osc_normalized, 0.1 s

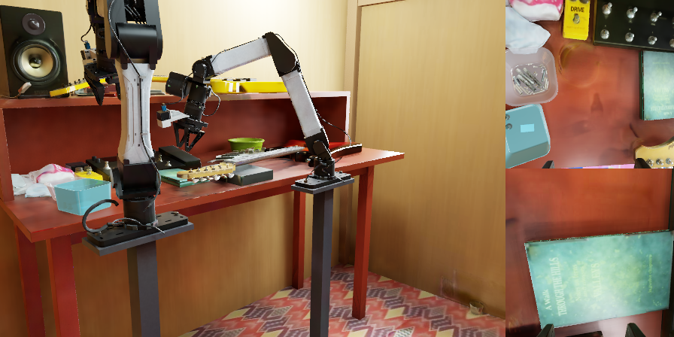R 338 -28 118, 15 25 -96, 99 -7 13, 50. L 301 220 273, 47 -17 -87, 2 -98 20, 55. Camera -748 692 312, 71 -67 -21, -68 -73 0

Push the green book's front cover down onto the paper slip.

[-0.002, 0.003, 0.001, 0.006, -0.002, 0.000, -0.06, 0.000, 0.000, 0.000, 0.000, 0.000, 0.000, -0.16]
